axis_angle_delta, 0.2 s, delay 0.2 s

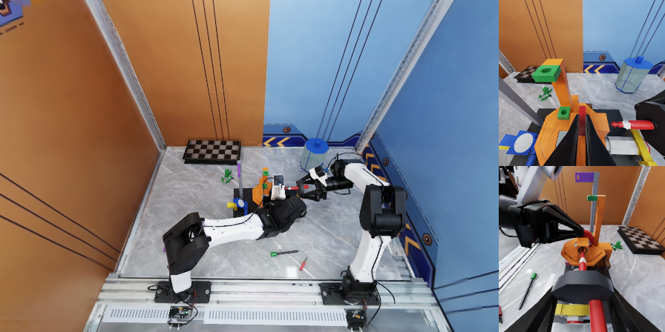R 345 -151 182, -4 97 -25, 100 4 0, 64. L 328 -36 211, 96 4 -27, 4 -100 -1, 9. Camera -131 52 897, 64 1 -77, 1 -100 -1

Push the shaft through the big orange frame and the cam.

right position: 0.0 0.0 0.0; gripper: 2.2
left position: -0.2 0.0 0.4; rotation: -1.00 -0.06 -0.04 1.3; gripper: 0.0
